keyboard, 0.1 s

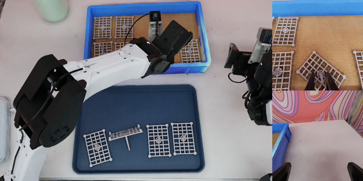R 319 622 416, 12 30 95, 99 2 -13, 96. L 38 649 439, -1 71 70, 100 2 0, 21. Camera 725, -3 91 41, 100 3 0

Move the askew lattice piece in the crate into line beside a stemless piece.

L> x21
